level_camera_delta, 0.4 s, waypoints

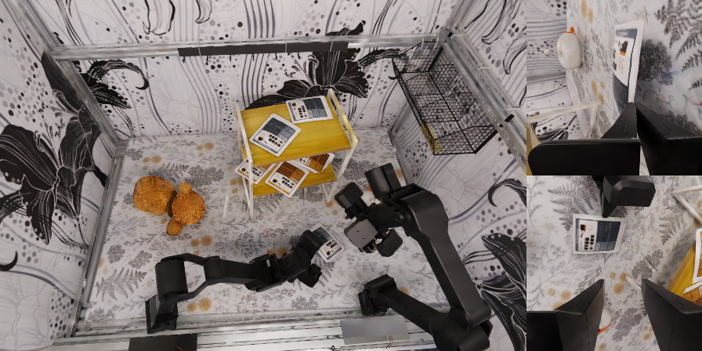R 232 718 300, -25 93 27, -63 -37 68, 31. L 149 912 294, 63 53 57, -39 85 -36, 0. Camera 971, 0 85 53, 100 0 0

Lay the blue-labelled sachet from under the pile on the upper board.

R500500500500500500499 L478360528509500493500
